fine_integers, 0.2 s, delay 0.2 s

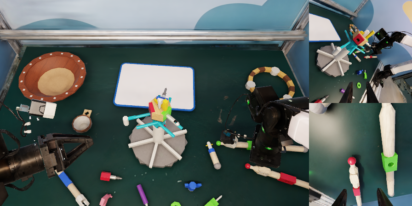R 228 -306 77, -1 -21 -98, 94 -35 6, 43. L 206 157 234, 45 -86 -24, -52 -47 71, 23. Camera 4 10 703, 54 -1 -84, -1 -100 1
22808,-30561,7689,24415,16834,-1959,4332,20628,15699,23371,18848,-2595,8558,2310

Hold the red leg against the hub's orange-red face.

20711,-31533,6657,24445,17179,-3186,4382,20611,15688,23382,18846,-2611,8566,2326
